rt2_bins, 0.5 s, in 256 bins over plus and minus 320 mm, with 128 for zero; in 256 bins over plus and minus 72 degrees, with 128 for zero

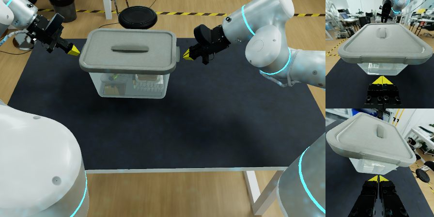R 858 -68 145, 22 70 -68, 96 -5 26, 0. L 885 342 145, -4 -71 -71, -100 6 0, 0. Camera 53 44 795, 65 -2 -76, -2 -100 1

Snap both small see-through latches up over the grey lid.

0 129 132 130 128 128 128 255 128 125 130 128 128 128 255
